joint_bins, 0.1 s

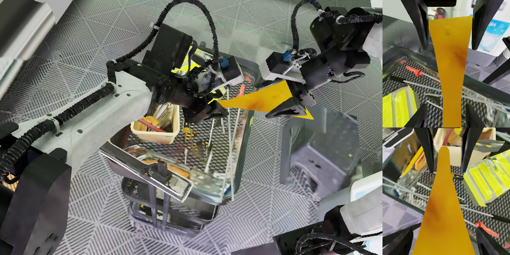R joints -8 98 79 -73 -41 -93, 312 -239 161, 6 66 -75, 100 -10 -1, 78. L joints -42 123 96 -21 43 35, 327 -139 149, -9 -84 -54, -100 9 1, 47. Camera 49 76 639, 42 -24 -88, -27 -95 13

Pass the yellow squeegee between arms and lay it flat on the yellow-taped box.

128 128 128 128 128 128 200 128 127 127 129 128 128 124
